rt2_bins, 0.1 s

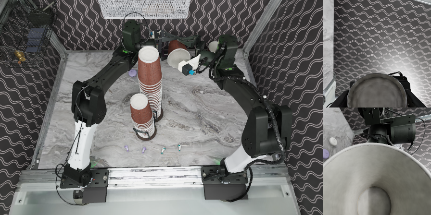R 454 -111 308, 48 87 -11, 23 -1 97, 90. L 495 -98 293, 4 -100 -4, 23 -3 97, 65. Camera -46 -25 830, 43 -1 -90, -2 -100 0

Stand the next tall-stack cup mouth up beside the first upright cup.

0 128 128 128 128 128 128 5 129 128 126 128 128 127 80
